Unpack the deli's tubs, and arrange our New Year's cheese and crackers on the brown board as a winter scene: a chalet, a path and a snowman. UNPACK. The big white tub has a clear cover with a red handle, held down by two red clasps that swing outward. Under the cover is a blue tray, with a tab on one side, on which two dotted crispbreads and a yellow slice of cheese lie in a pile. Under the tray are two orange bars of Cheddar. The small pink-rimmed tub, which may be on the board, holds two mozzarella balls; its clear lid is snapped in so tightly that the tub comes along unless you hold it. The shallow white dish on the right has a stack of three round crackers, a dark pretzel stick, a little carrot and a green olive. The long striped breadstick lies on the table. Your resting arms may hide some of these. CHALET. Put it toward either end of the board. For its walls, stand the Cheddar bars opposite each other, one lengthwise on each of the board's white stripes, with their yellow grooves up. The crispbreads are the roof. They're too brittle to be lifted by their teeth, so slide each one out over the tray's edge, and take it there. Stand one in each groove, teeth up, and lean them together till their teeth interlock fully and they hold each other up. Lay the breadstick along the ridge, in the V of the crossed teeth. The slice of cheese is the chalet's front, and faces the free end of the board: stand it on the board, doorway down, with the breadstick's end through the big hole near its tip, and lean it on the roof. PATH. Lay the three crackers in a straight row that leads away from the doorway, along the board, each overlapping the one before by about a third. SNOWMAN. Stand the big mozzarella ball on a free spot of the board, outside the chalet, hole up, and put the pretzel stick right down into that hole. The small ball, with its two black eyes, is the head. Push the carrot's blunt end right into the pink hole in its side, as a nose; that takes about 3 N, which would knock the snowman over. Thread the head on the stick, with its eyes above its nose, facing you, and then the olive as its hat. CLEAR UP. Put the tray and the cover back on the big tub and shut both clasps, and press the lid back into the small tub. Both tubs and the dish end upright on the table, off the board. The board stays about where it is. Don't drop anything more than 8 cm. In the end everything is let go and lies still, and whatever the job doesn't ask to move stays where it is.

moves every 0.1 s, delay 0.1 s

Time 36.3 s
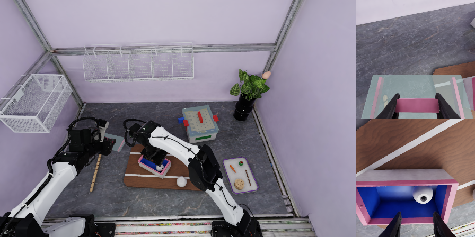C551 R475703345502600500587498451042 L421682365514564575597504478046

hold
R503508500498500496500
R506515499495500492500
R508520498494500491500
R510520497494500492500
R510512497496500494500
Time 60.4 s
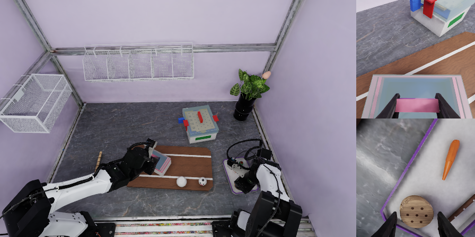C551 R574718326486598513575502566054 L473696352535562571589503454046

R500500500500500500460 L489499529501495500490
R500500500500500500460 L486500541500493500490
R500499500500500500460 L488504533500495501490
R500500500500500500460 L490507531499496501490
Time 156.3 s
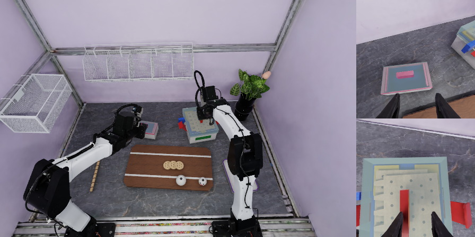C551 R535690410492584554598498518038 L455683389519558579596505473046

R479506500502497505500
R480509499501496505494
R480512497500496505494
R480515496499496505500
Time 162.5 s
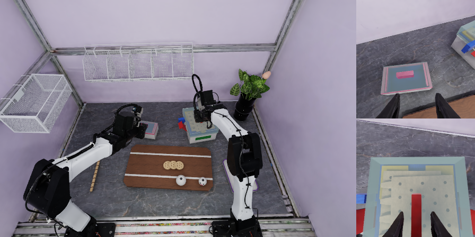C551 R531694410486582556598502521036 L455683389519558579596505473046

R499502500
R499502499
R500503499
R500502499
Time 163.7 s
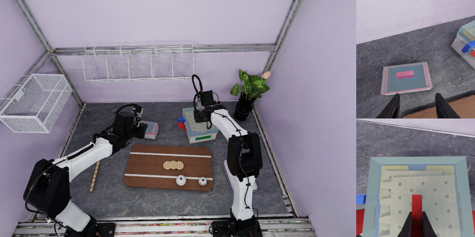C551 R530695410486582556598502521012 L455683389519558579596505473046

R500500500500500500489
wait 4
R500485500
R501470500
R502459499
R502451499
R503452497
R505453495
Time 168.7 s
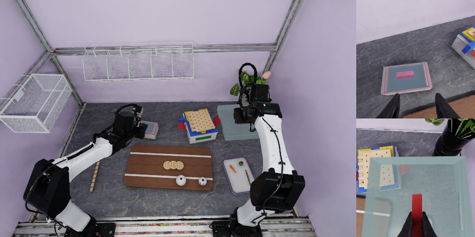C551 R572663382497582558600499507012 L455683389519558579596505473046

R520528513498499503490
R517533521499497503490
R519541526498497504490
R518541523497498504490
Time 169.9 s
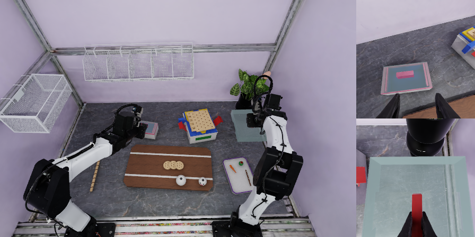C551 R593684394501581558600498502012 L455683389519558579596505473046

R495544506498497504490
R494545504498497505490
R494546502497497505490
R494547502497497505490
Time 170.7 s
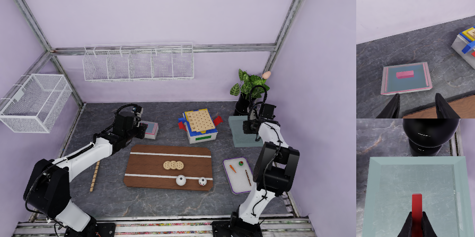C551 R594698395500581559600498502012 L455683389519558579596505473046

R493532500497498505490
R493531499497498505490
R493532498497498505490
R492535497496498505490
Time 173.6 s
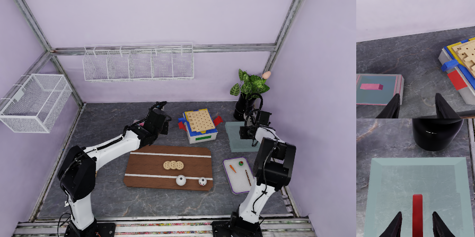C551 R592711396495582558600503505041 L480683394507558581599504488046

R500502498 L531504511502484501500
R501502498 L524507507501487502500
R501490497 L525509503502487503500
R501478496 L525509504503487503500
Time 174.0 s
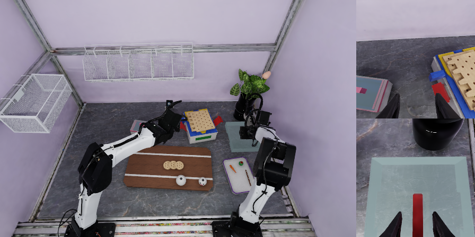C551 R592711395495582557600503505041 L492683397500555583600503498046

R501466496 L532507508505486503500
R501466496 L523509505503488503500
R496457493503500498500 L516515505502489504500
R491452490503498498500 L508520508501490505500
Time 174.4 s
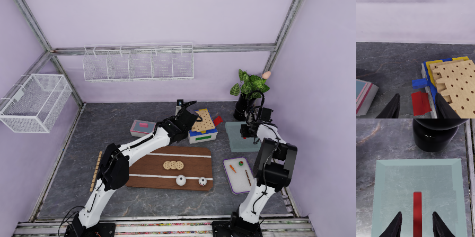C551 R592706395495583555600503504041 L503683400493551586600501507046

R490454490503498499500 L505519511502491504500
R479459488504496499500 L499524511500493505500
R467469485504493499500 L494527511499495505500
R455476481503491500500 L493526513500496504500
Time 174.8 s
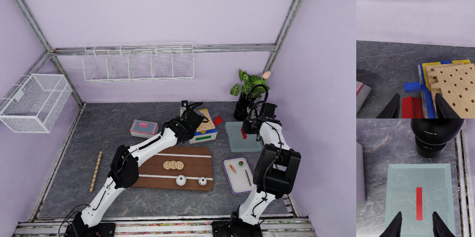C551 R590694392495581558600502505041 L507687403488549586599502512046

R464486483501492500500 L492520511500497503500
R465490483501493500500 L494513509501497503500
R464491482502493501500 L496509505500498503500
R459490479502492501500 L498509502500498503500
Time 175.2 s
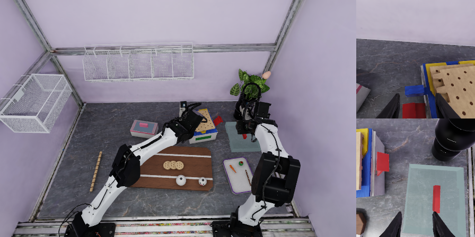C551 R579690389491580559599502513041 L505690406486549586599502514046

R466488484503493501500 L498509502500498503500
R472487488504495501500 L498510501500498503500
R477491488503496501500 L498509501500499503500
R476494488502496501500 L498506500
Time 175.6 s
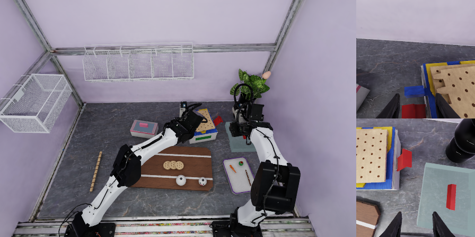C551 R570687385486579559598501521041 L505691406485549586599503515046

R477493489502497501500 L498501500
R482493490502498501500
R486494490
R488495491501499501500
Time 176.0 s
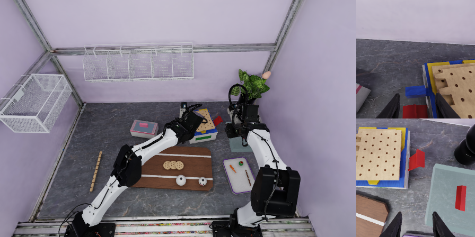C551 R564685383484578560597501525041 L505692407484549586599504516046

R488496491501498501500
R487497491
R487497490
R489497491 L500497500
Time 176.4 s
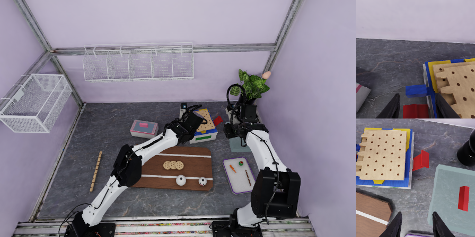C551 R561684382482578560596502526041 L505693407484549586599505515046

R493497492 L501497500
R496498494 L500497500
R496498494 L500497500
R496498495 L500497500
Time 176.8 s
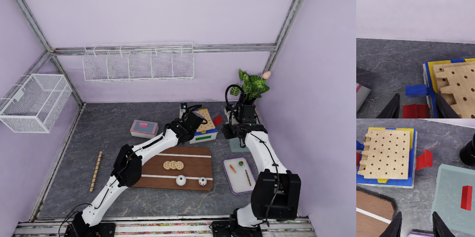C551 R560684381482578560596502527041 L505693407484549586599505515046

R497498498 L500497500
L500497500
L500497500
L500497500
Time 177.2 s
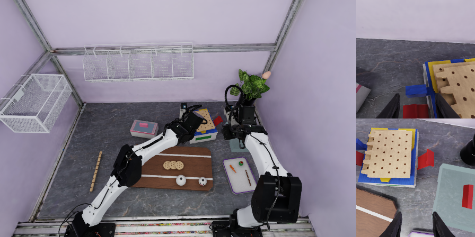C551 R559683380482578560596502527041 L505693407484549586599505515046

L500498500
L500498500
L500498500
L500498500
L501498500
L500498500
L500498500
L500498500
L500498500
L500498500
L500498500
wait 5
L500501502
L500503505
L500507507
L500510509
L501514509
L501518509
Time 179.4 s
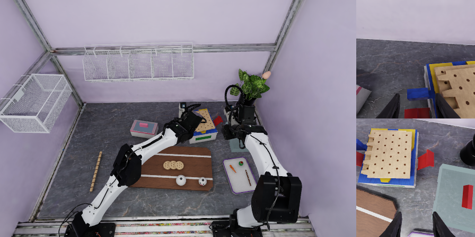C551 R559683380482578560596502526041 L504693408484549586599504516046

L503519507
L503523506
L502527505498501503500
L502529505497501503500
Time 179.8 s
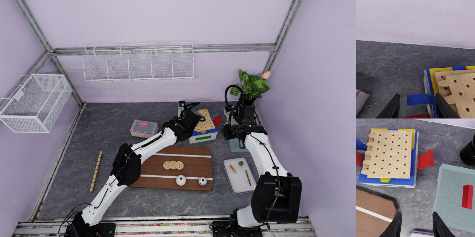C551 R559683380482578560596502526041 L504692410485547587599502516046

L502532506497501503500
L501535506497501503500
L502535505497501504500
L502533504497501504500
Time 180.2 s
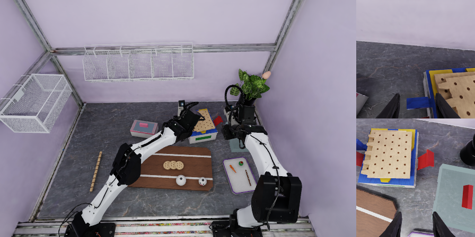C551 R559683380482578560596502526041 L503692411485547587599501516046

L502532503496501504500
L502532502496501504500
L502531502496500503500
L502530502496500503500
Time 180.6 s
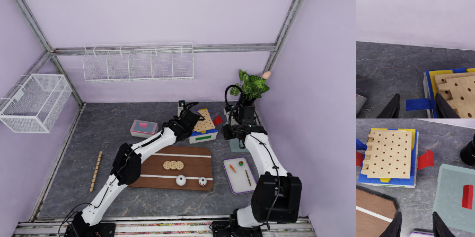C551 R559683380482578560596502526041 L503692411486547587599501515046

L502530502496500503500
L502529502497500503500
L501525501497500503500
L500516500498500502500
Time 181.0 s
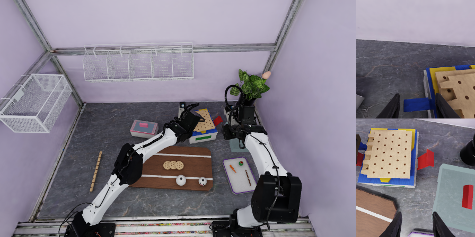C551 R559683380482578560596502526041 L504697412485548586599503515046

L500505500
L500498500
L500496500
L500496500
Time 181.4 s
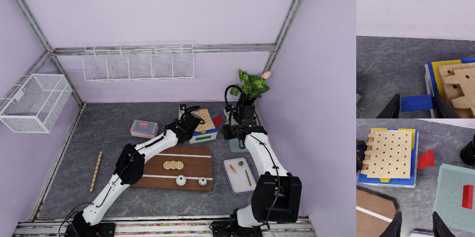C551 R559683380482578560596502526041 L504701412484549586599505515046

L500497500
L500497500
L500497500
L500497500
L500497500
L500497500
L500497500
L500497500
L500497500
L500497500
L500497500
L500497500
L500497500
L500498500
L500498500500500500460
L500498500500500500460
L501499500500501500466
L501498500500501500466
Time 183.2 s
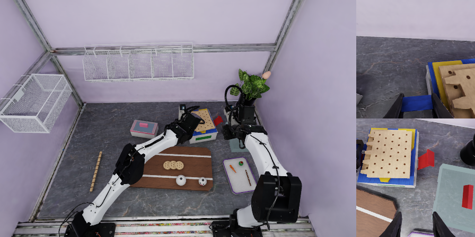C551 R559683380482578560596502526041 L503701412484549586599506516035

L502499500500501500466
L501499500
L501499500
L501499500
hold
L502489499
L502479499
L501463498
L500450498501501499490
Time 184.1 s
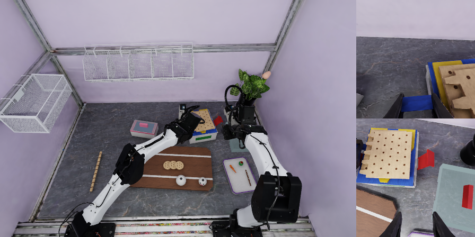C551 R559683380482578560596502526041 L503699411484550585599507514035

L498450497
L496458496
L491463491
L488457487
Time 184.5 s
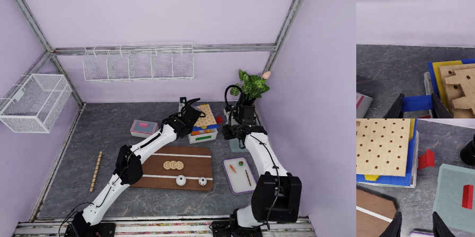C551 R559683380482578560596502526041 L503688411485550585599507513035

L491461489502499498490
L494464493504498496490
L498471497505498495490
L499480499504498496490
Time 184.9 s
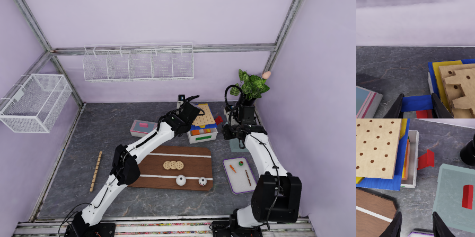C551 R559683380482578560596502526041 L501682408485552584599509512035

L500482499504498496490
L500482499504498496490
L500482500504498496490
L499482500504498496490
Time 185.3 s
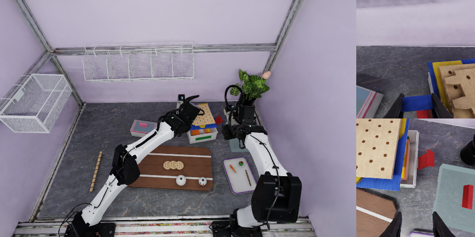C551 R559683380482578560596502526041 L501682408485552584599509512035

L498484501504498497490
L499486501503498497490
L499491502502499498490
L500498501
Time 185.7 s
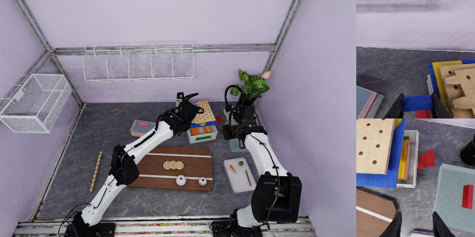C551 R559683380482578560596502526041 L501677408485550586599505514035

L500506501
L500508500
L500508500
L501508500
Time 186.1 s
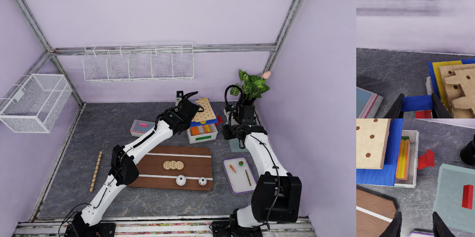C551 R559683380482578560596502526041 L501676408486549586599504514035

L501506500
L501503500
L500503501
L501504501
L501503500
L501503500
L501503500
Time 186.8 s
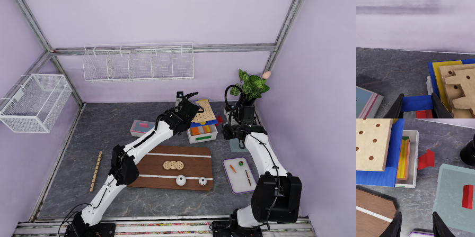C551 R559683380482578560596502526041 L500677408485549586599505514035

L500502500
hold
hold
hold
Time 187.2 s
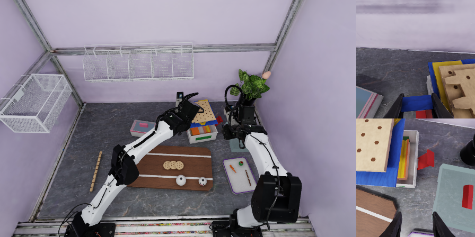C551 R559684380482578560596502526041 L500678408485549586599505514035

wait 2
L490498501
L479497502
L470493502
L466481507503500497490
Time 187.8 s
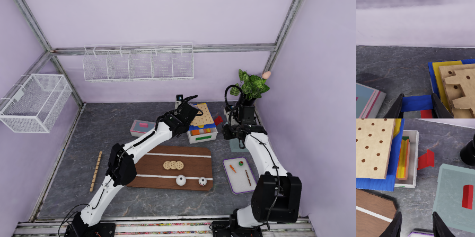C551 R559684380482578560596502526041 L497682407484552584599510513035

L466473510505499495490
L469473510506500495490
L472478508504501495490
L473484506503502496490
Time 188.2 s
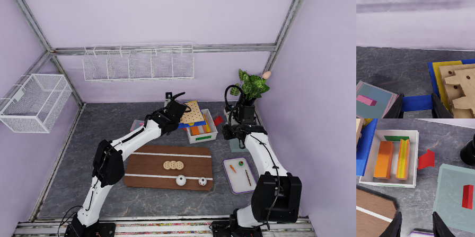C551 R559684380482578560596502526041 L485678408482551584598509516035

L472487506502502497490
L471488506502502497490
L471486506502502497490
L472485506502503497490
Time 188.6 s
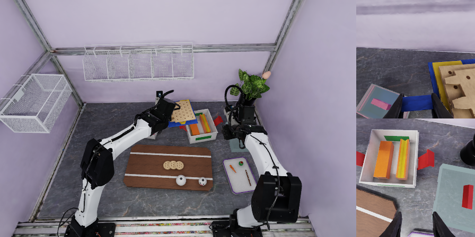C551 R559684380482578560596502526041 L474677409482551584598509516035

L468485506503503497490
L464485506503503497490
L462486507502503498490
L462485508503503498490
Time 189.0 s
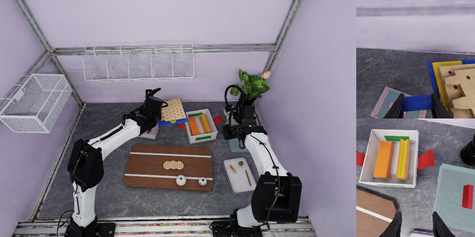C551 R559684380482578560596502526041 L462676410481551584598509517035

L462486508503503498490
L464488506502504498490
L464488506502504497490
L465488506502504497490
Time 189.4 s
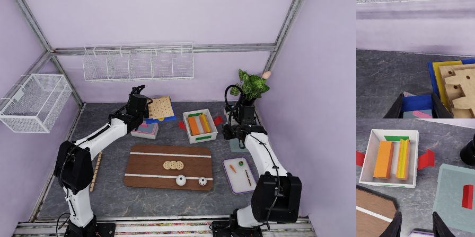C551 R559684380482578560596502526041 L448674411480551584598509518035

L467489506502504498490
L480490505503505498490
L485493505503505498490
L489495504502505498490
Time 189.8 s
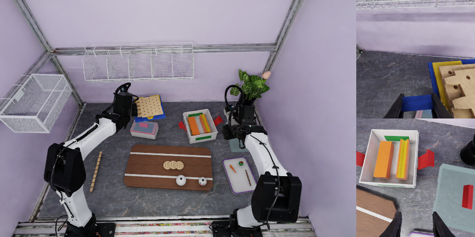C551 R559684380482578560596502526041 L434673412480551584598509519035

L488495504502505498490
L487494504502504498490
L489493504503503497490
L494492504503503497490
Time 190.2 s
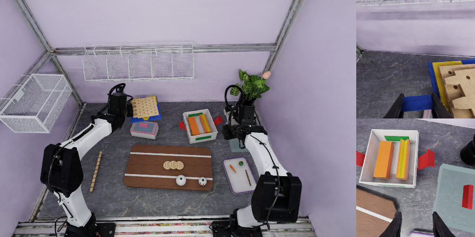C551 R559684380482578560596502526041 L429674413481551584598509517035

L496492503503503497490
L496492503503503498490
L494493503503503498490
L494492503503503498490
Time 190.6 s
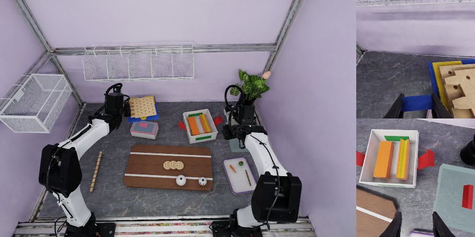C551 R559684380482578560596502526041 L426674413481551584598508517035

L497492503503503498490
L500492503503503497490
L503491502503503497490
L504492502502503497490
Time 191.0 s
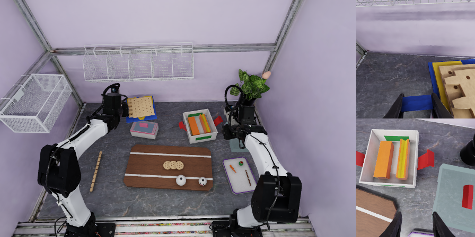C551 R559684380482578560596502526041 L424674413481551584598509517035

L503492502502502498490
L503492502502502498490
L502492502502502498490
L501492502502501498490
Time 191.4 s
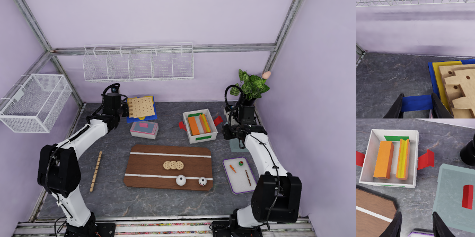C551 R559684380482578560596502526041 L425674413483551584598508516035

L500493502
L500495502
L501496502
L500497502
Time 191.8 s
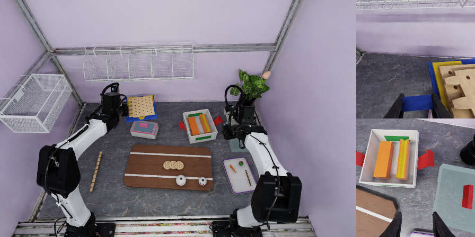C551 R559684380482578560596502526041 L425673413484550585599507515035

L500497502
L500497502
L500498501
hold
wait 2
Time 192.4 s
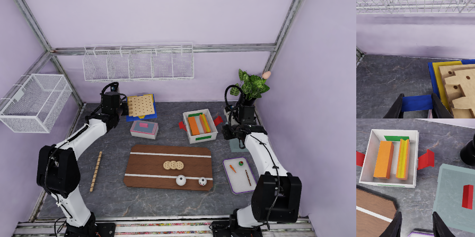C551 R559684380482578560596502526041 L425672414484549585599506515035

hold
R492502512498500499493
R484503525495501498493
R479503536493502497495
R486498529495504497500
R489498526495506497500
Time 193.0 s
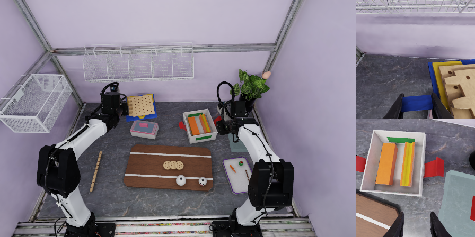C551 R552686388481581556596502529035 L425672414484549585599506515035

R489499527494507496500
R484500535493507495500
R488503526493506496500
R489505522492506495500
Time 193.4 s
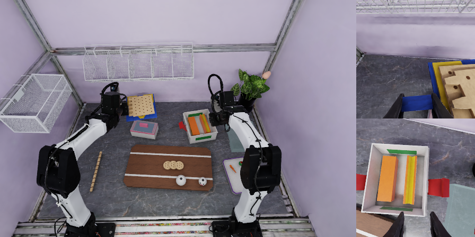C551 R546686399485584553596500527035 L425672414484549585599506515035

R490506523492507495500
R487504529493506494500
R491506518494505495500
R497514508493505496500
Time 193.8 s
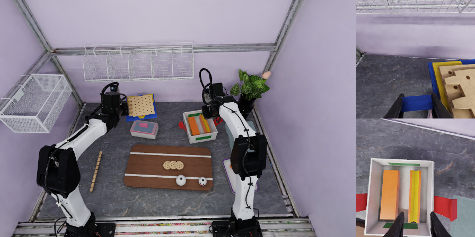C551 R540687409490586549597498525035 L425672414484549585599506515035

R502518502494505496500
R502518505496505497500
R502518504497503497500
R501514503499503498500
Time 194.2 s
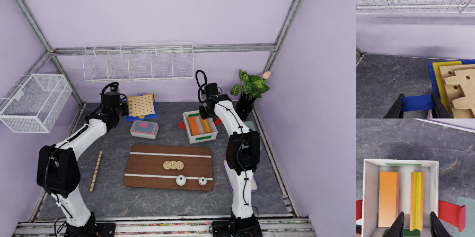C551 R538693411493589544597496523035 L425672414484549585599506515035

R502510503
R503510503
R503512502
R502511502
